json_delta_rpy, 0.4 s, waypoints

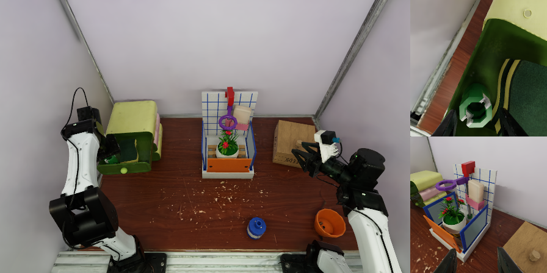R 300 -253 307, 80 57 -21, 58 -82 -1, 44. L 335 438 221, 31 18 -93, 50 -86 0, 49. Camera -117 54 883, 63 2 -78, 1 -100 -1

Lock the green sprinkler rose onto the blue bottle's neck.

{"right": {"position": {"x": 0.1, "y": 0.1, "z": 0.2}, "rotation": {"roll": 0.0, "pitch": -0.1, "yaw": 0.1}}, "left": {"position": {"x": -0.1, "y": 2.0, "z": -13.4}, "grip": 0.57}}
